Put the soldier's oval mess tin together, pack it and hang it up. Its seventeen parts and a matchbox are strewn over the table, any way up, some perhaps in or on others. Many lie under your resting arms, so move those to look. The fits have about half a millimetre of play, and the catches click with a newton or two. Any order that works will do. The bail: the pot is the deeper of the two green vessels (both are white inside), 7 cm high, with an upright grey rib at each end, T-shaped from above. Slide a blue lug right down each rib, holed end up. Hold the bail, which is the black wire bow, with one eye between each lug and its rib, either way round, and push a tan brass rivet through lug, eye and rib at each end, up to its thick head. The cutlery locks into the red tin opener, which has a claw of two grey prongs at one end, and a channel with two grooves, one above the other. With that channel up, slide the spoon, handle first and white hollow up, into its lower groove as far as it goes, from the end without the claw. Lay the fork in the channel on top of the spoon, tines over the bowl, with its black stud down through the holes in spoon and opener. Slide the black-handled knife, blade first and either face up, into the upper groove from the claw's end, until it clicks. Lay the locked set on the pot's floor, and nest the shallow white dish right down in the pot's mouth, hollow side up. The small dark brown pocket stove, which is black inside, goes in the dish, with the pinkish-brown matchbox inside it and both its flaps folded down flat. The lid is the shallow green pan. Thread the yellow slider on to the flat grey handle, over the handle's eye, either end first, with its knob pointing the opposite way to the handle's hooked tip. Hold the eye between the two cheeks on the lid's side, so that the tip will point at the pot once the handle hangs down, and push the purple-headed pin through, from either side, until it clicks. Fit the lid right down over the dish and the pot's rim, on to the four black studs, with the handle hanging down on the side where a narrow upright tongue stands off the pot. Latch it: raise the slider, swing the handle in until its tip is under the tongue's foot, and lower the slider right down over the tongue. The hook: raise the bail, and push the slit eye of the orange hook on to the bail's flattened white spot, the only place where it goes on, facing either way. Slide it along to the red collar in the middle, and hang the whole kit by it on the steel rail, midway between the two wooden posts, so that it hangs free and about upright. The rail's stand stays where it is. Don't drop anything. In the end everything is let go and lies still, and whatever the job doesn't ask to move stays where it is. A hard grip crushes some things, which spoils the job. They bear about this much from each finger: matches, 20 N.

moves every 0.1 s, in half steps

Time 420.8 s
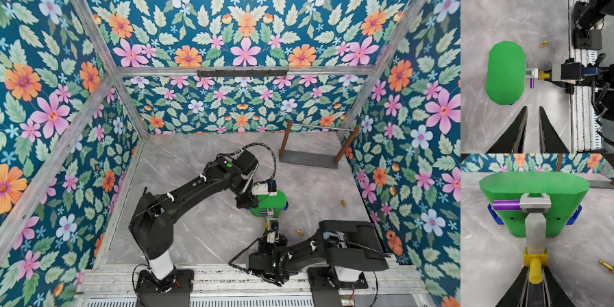C551 R540718323502547588600500497020 L525683333551585489499488401018

R496504507511500502500 L495478503
R496504511516502500500 L499484504
R499506515522502499500 L501488506
R500508518529502499500 L502490508
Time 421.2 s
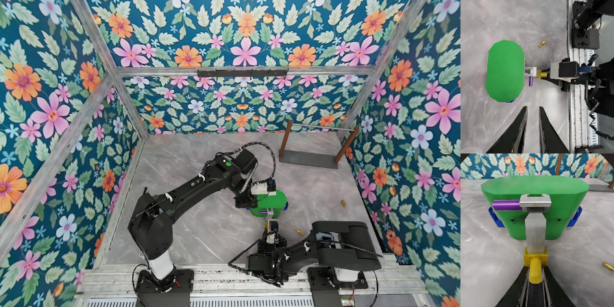C551 R540718325503540591600500497020 L524682333551585489499487401018

R500506518527500500500 L504488507
R497504513521500501500 L504488509
R496502509513502501500 L504490507
R497502507507502503500 L503494505
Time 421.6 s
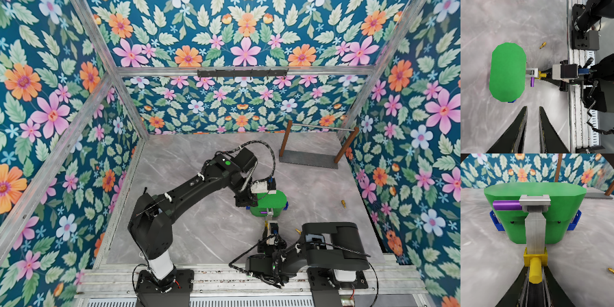C551 R540719326502532595600501497020 L524681334552585489499488401018

R499502506
R499502504
R499502504
hold
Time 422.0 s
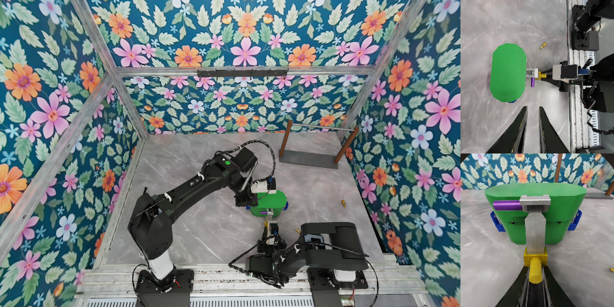C551 R540719326502531595600502497020 L525680334552585490499488401018

hold
hold
hold
hold
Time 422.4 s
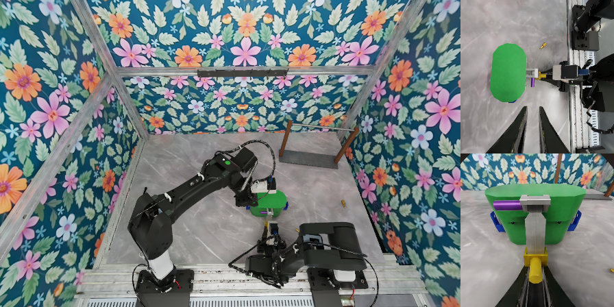C551 R540719326502530595600501497020 L525680334552585490499488401018

R498500500500500500519
R498500500500500500519
R498502500498500500511
hold
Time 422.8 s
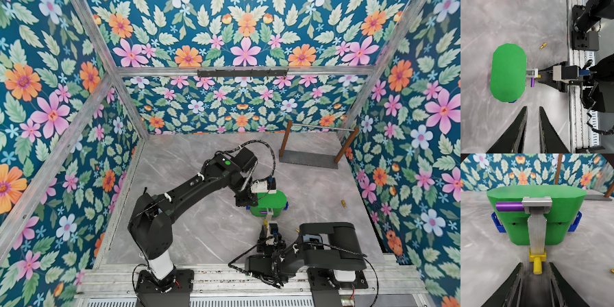C551 R539719326502530595600501497038 L525680334552585490499488401018

hold
hold
hold
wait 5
R499496480 L516512509504514499495
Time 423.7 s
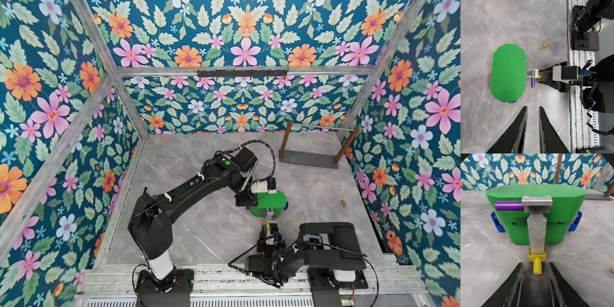C551 R539719326502530595600502497038 L525680334552585490499489401017

R499490461500498498500 L533524517506530501495
R503484450491498498500 L547538526509542502494
R514482443485498495500 L549558524507550504500
R526484463473502492495 L541564517506552507500
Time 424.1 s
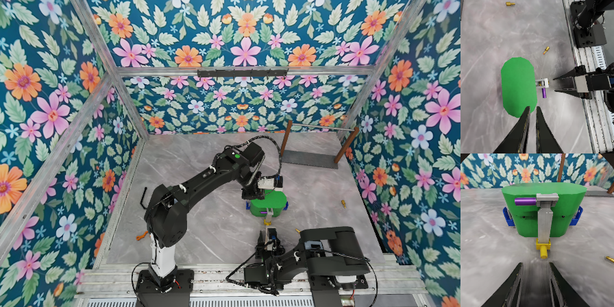C551 R536718320500533594600503499038 L532682340553584488484496401010

R528482479468504493495 L536556512506550507500
R522486489474504496495 L523542503503540505500
R515494492483502496495 L518540496499534506490
R515502494490500492500 L512542489498530509490
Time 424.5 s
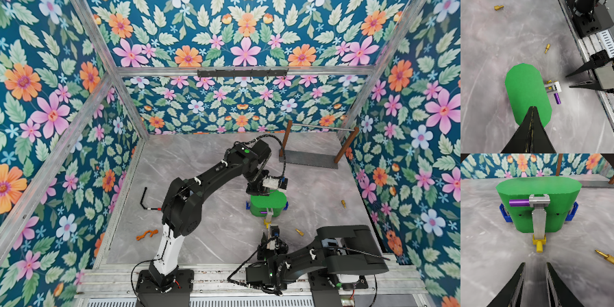C551 R538715318501545589600503498030 L538686345550585483463503407000

R512500497494500493500 L512544491496526507500
R508496498 L509548488494522510500
R508494498 L506544482494518510500
R506494499 L504540481494514508500
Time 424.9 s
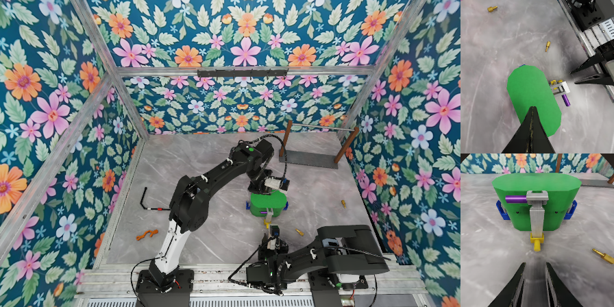C551 R539716317502547588600501497029 L540689347548586480455505411000

R502494500 L499540478492510508500
L499544480492506508500
L499550480490504509500
L499550480490504509500
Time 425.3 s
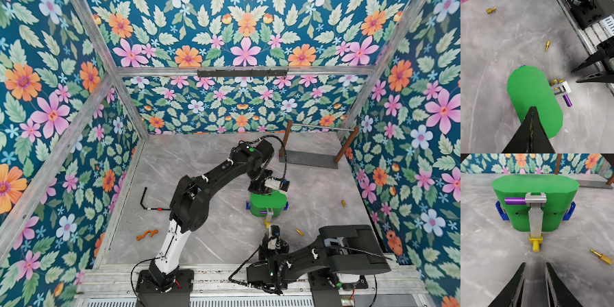C551 R540715317502547588600500497029 L540690347548586481453506412000

L497550478488504509500
L497546478488504509500
L496544476488504511500
L496544476488504511500
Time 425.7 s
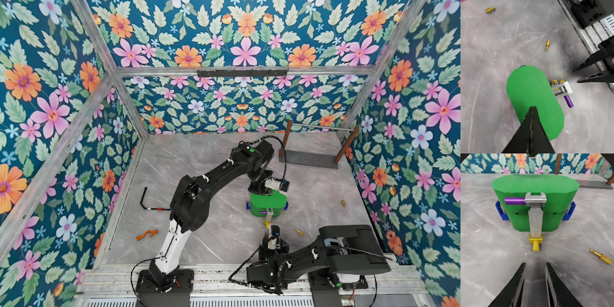C551 R540715317502547588600500497029 L540691347548586480453506412000

L496542476488502511500
L495536479490502509500
L494522483493502506500
L496506493
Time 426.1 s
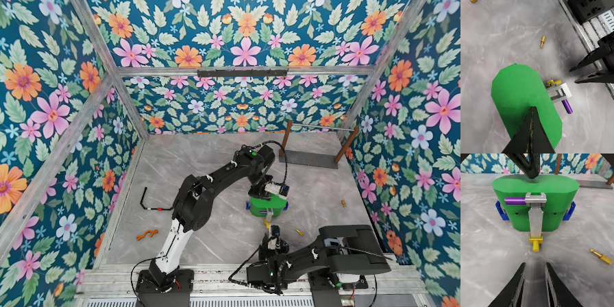C551 R540715317502547588600500497029 L540696345544587476452500412000

hold
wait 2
R500510516 L500504500
R500518527 L500510500
R501522533 L500514498
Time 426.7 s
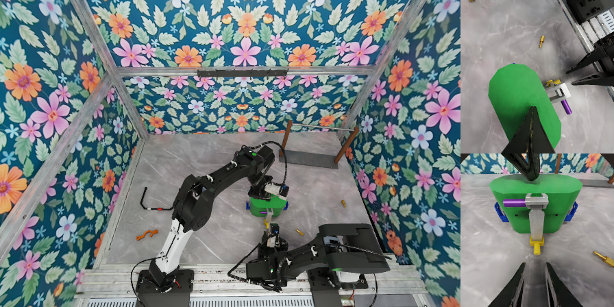C551 R539716320503547588600501496029 L540697344544586475452499412000

R502524528 L500512500
R497522523 L502508501
R498520519 L500508502
R500520516 L499510502
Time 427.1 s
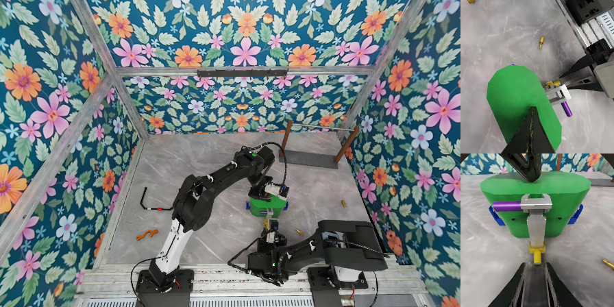C551 R539718324502547588600502496029 L540697344545586474451499413000

R503518512 L497510503
R505520511 L497512503
R505522511 L497514503
R507524513 L495516503
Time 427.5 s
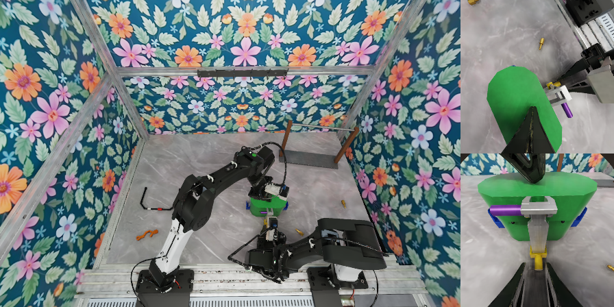C551 R539718326502547588600502497029 L541697344546585474451500413000

R509524510 L495516503
R507522504 L493516504503498505500
R506518501 L493516504503498505500
R508518498 L493516504503498505500
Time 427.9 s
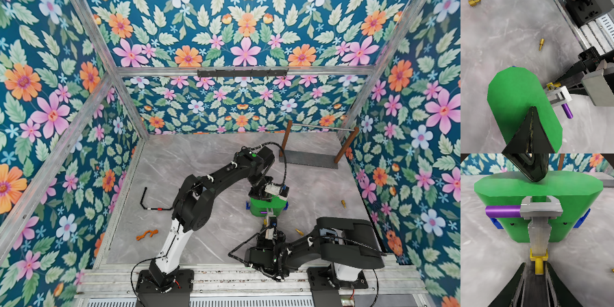C551 R539719327502546589600502497029 L541697344546585474451500413000

R510518498 L493516504503498505500
R510518498 L493516504503498505500
R508516498 L493516504503498505500
R504508499 L491516504504498507500
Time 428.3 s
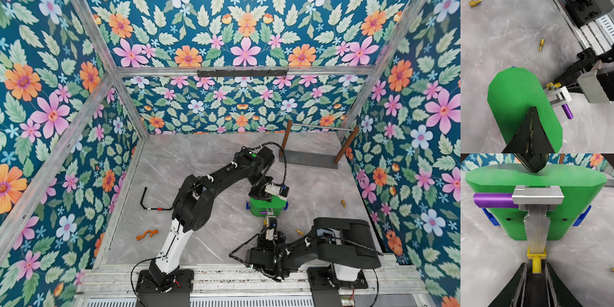C551 R540721327502547588600500498029 L541697344546585474451500413000

L491516504504498507500
L491516504504498507500
L491516504504498507500
R502500501500500500495 L491516504504498507500
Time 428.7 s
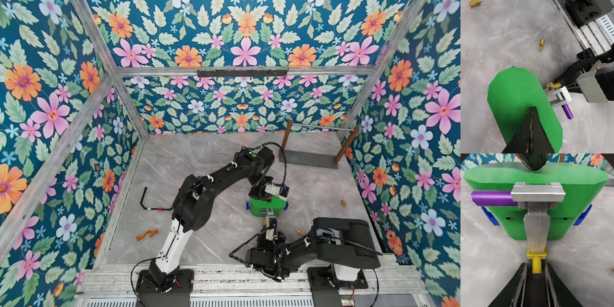C551 R540721327502547588600500498028 L541697344546585474451500413000

R502500501500500500495 L491516504504498507500
R500500500500500500495 L491516504504498507500
R498498500500500502495 L491516504504498507500
R498498500500500502495 L491516504504498507500
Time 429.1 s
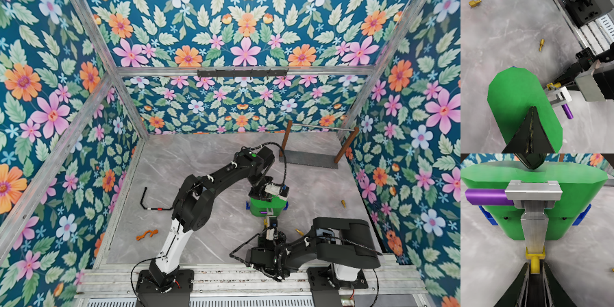C551 R540721327502547588600499498021 L541697344546585474451500413000

R498498499500500502495 L491516504504498507500
R498498499500500502495 L491516504504498507500
R500500500500500500495 L491516504504498507500
R500500500502500500495 L491516504504498507500
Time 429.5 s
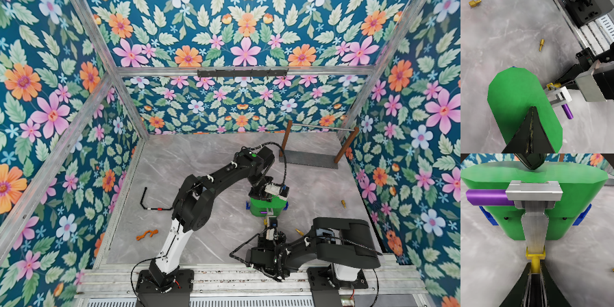C551 R540721327502547588600500498014 L541697344546585474451500413000

R500498500500500500495 L491516504504498507500
R500498500500500500495 L491516504504498507500
R500500500500500500495 L491516504504498507500
R500500500500500500495 L491516504504498507500
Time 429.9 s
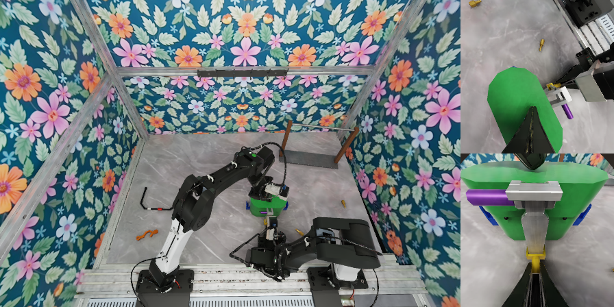C551 R540721327502547588600500498012 L541697344546585474451500413000

R500500500500500500495 L491516504504498507500
R500500500500500500508 L491516504504498507500
L491516504504498507500
L491516504504498507500
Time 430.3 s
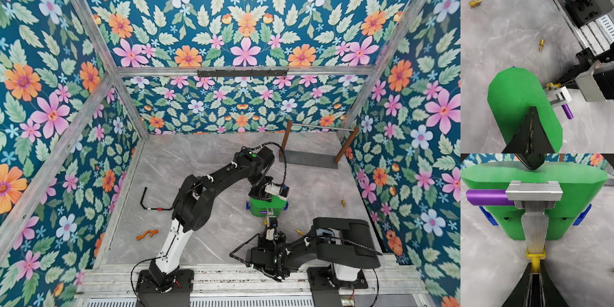C551 R540721327502547588600500498012 L541697344547585474451500413000

L491516504504498507500
L493514504504498507500
L491516504504498507500
L491514504504498507500
L491514504504498507500
R500494500 L491516504504498507500
R500488500 L491516504504498507500
R500482500 L491514504504498507500
R499476502 L491516504504498507500
R496474501 L491514504504498507500
R496474501 L491514504504498507500
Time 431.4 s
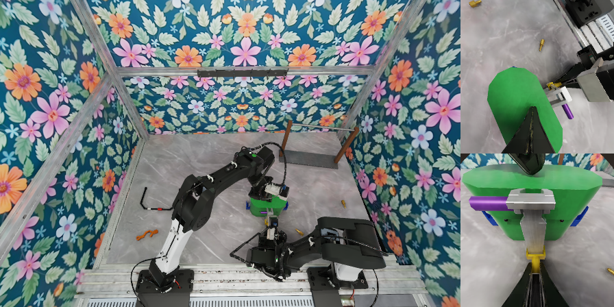C551 R541720326502549587600499498012 L541697344547585474451500413000

R495468503 L491516504504498507500
R493464506505502503500 L491516504504498507500
R492460508507502504500 L491516504504498507500
R492454510511502504500 L491516504504498507500
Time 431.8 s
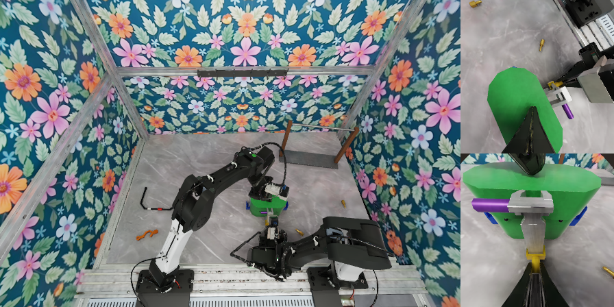C551 R541719326502552586600498499012 L541697344547585474451500413000

R493452512511502504500 L491514504504498507500
R493452512511502504500 L491516504504498507500
R491452516513502503500 L491516504504498507500
R494458518511502504500 L491514504504498507500
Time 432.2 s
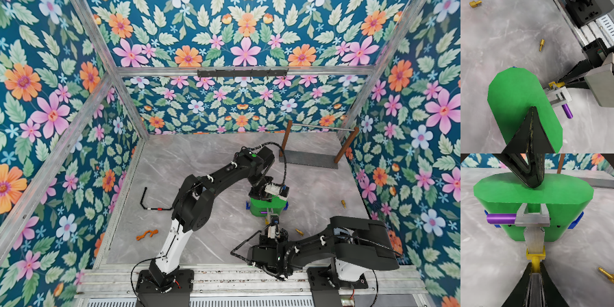C551 R541716326502551586600499499012 L541697344547585474451500413000

R495466522511504504500 L491516504504498507500
R494476520509502502500 L491516504504498507500
R496486517509502502500 L491516504504498507500
R497492515509502502500 L491516504504498507500
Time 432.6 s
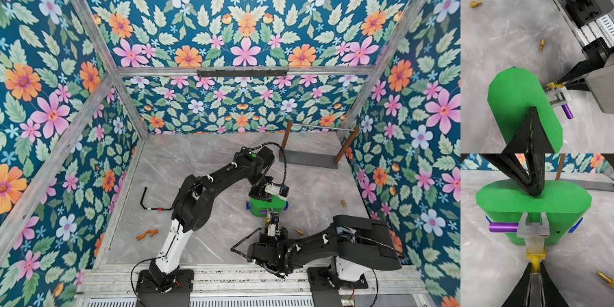C551 R541715327502551586600498499012 L541697344547585474451500413000

R499496515509502504500 L491516504504498507500
R501500512509502502500 L491516504504498507500
R503502512509504502500 L491516504502498508500
R503506512506504501500 L490516502502498508500
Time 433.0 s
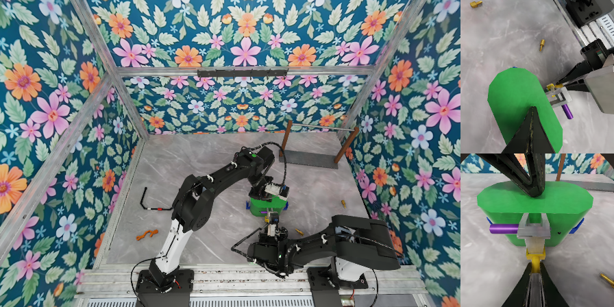C551 R540715328501549587600500499012 L541697344547585474451501413000

R500506508 L491514504502498508500
R497506507 L491516504504498507500
R497504505 L491514504504498507500
R495504503 L491516504504498507500
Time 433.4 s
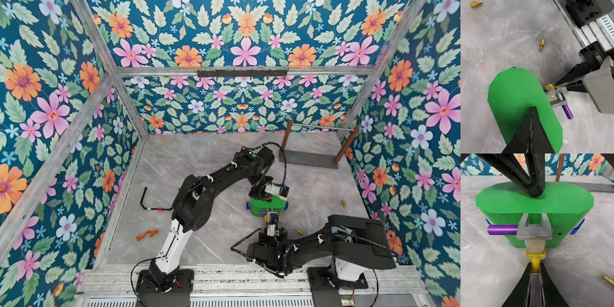C551 R540716329502547588600500498012 L541697344547585474451501413000

R490504502 L491516504502498508500
R488504503 L491516504502498508500
R490504502 L491514504502498508500
R492506502 L491514504504498507500
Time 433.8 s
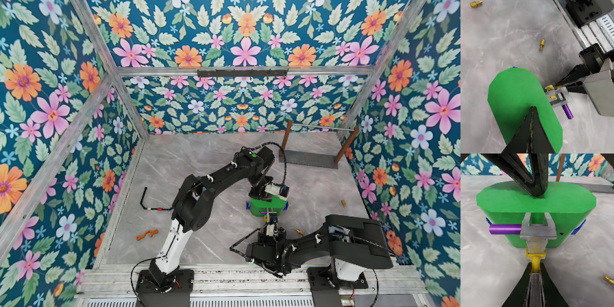C551 R540716329502547588600499498012 L541697344547585474451501413000

R497506503 L491514504504498507500
R500506502 L491516504504498507500
R502506501 L491516504502498508500
R507506503 L491516504502498508500
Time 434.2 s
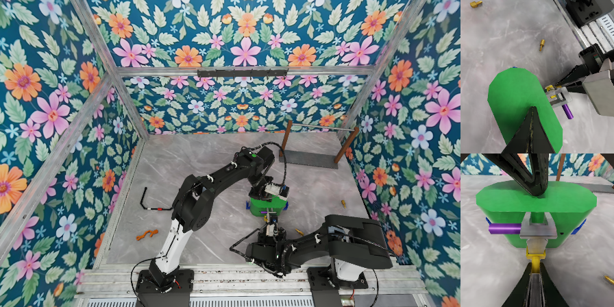C551 R540716329502547588600499498012 L541697344547585474451501413000

R507508503 L491516504502498508500
R507510503 L491514504504498507500
R500510502 L491514504504498507500
R498512500 L491516504504498507500
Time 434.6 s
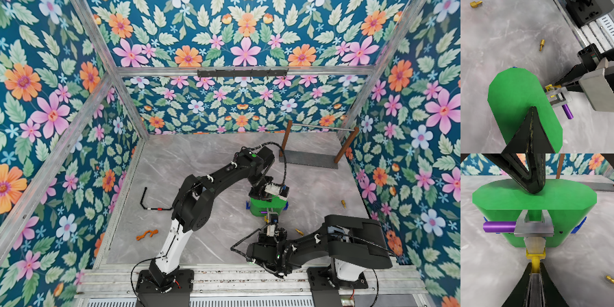C551 R540717329502547588600500498012 L541697344547585474451501413000

R498516500 L491516504502498508500
R498518500 L491516504502498508500
R498520500 L491516504502498508500
R498520499 L491514504504498507500
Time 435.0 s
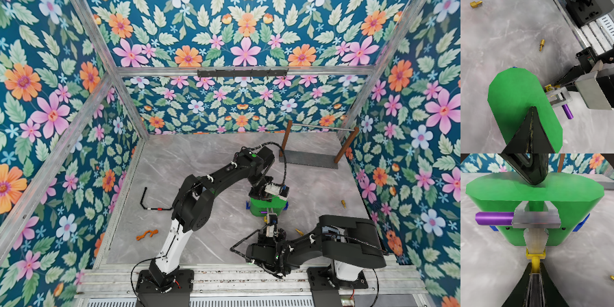C551 R540719329503547588600499498012 L541697344547585474451501413000

R498516499 L491514504504498507500
R498510500 L491514504504498507500
R498506500 L491516504502498508500
R498506500 L491516504502498508500
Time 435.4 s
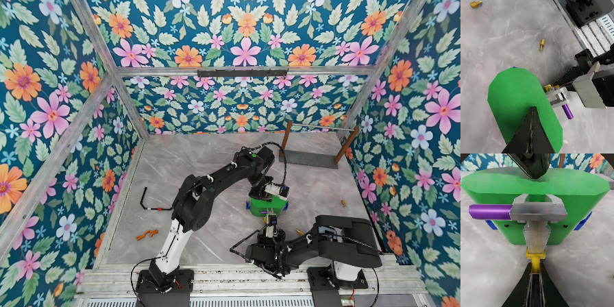C551 R540720329503547588600499498012 L541697344547585474451501413000

R498506500 L491516504502498508500
R500506500 L491514504504498507500
R498506499 L491514504504498507500
R498504499 L491514504504498507500
R500504498 L491516504502498508500
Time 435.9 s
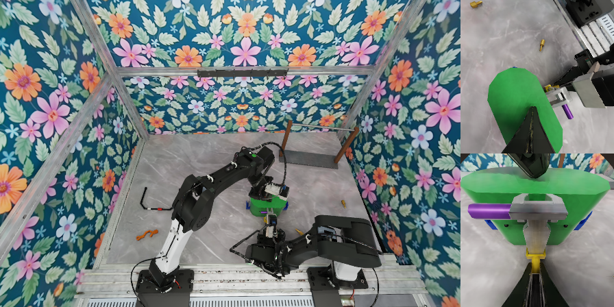C551 R540720329503547588600499497012 L541697344547585474451501413000

R500504500499500502515 L491516504502498508500
R500504500499500502515 L491514504502498508500
R500502500500498500509 L491516504504498507500
L491514504504498507500
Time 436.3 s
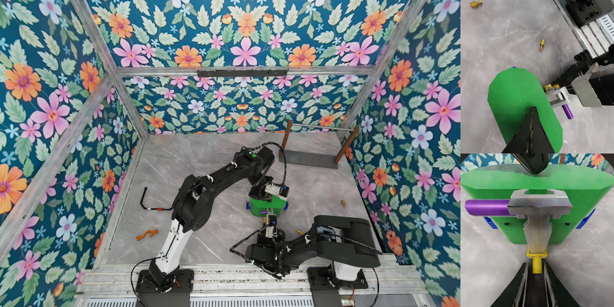C551 R539721329502547588600501498026 L541697344547585474451501413000

L491514504504498507500
L491516504502498508500
L491516504502498508500
L491516504502498508500
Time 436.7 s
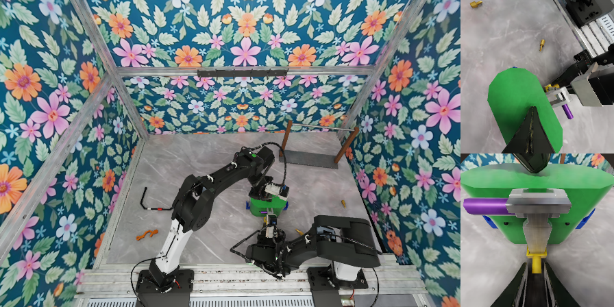C551 R540721329502547588600500498026 L541697344547585474451501413000

L491514504504498507500
L491514504504498507500
L491514504504498507500
L491516504502498508500
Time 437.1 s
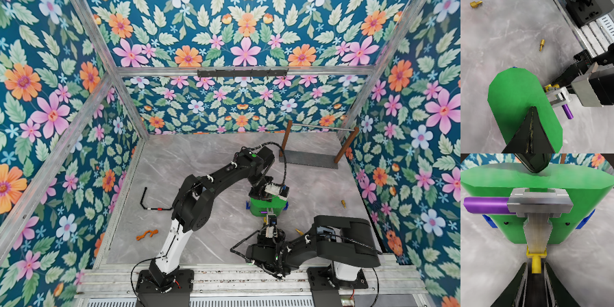C551 R540721329502547588600499498026 L541697344547585474451501413000

L491516504502498508500
L491516504502498508500
R500490484 L491502504504498507500
R499484467 L491492504504498507500
R501478459 L491482504504498507500
R495470460 L491476504504498507500
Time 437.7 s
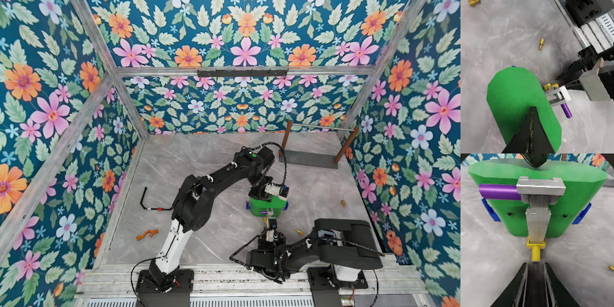C551 R540721325501548587600498500026 L541697344546585474451500413000

R501470469503506503500 L495470505
R506474482505506503500 L498474509
R507476486504504501500 L499480506
R505478486 L499488506
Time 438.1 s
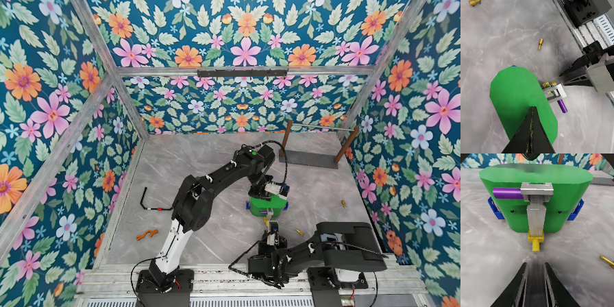C551 R540719321502549587600499498026 L540695344544586474451499413000

R498476484 L502488508
R496474482 L502488508
R496474482 L502488510
R498476484 L502490508
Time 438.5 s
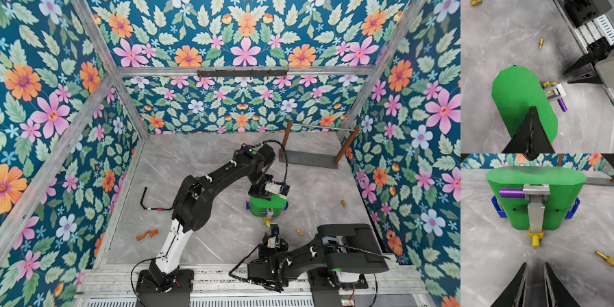C551 R540718318502549587600499498026 L540694344544586475451500413000

R498478490 L501494504
R499482494
R500484498
R496484499
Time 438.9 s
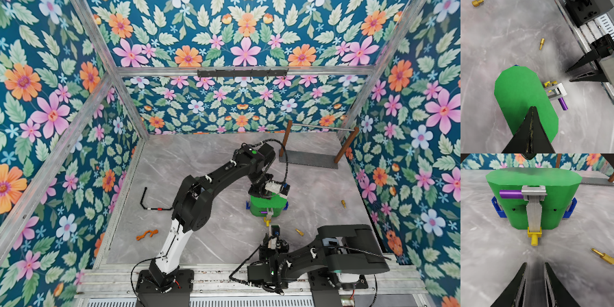C551 R540717317503549587600499497026 L540693344544587476452500413000

R496484499
R494484499
R496486499
R496490499
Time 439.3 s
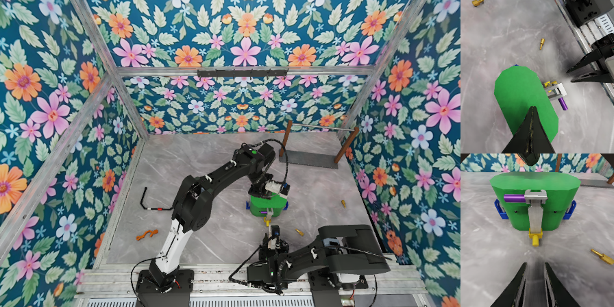C551 R540716317502548588600500498026 L540693344544587476452500412000

R498494500
hold
hold
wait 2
R508472500493496497500
